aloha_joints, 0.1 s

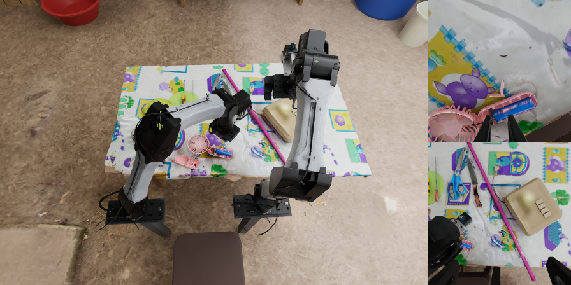R joints -13 77 99 -84 -6 -11, 277 -275 321, 48 0 -88, -1 -100 -1, 94. L joints -52 123 100 -63 0 -9, 261 -107 67, 3 -5 -100, -69 -73 1, 20. Camera -190 -35 885, 47 -3 -88, -5 -100 1
[-0.906, 2.142, 1.738, -1.108, 0.007, -0.157, 0.21, -0.222, 1.340, 1.721, -1.463, -0.110, -0.187, 0.99]

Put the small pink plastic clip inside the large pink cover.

[-0.919, 2.220, 1.760, -1.076, 0.003, -0.111, 0.20, -0.222, 1.340, 1.721, -1.463, -0.110, -0.187, 1.00]
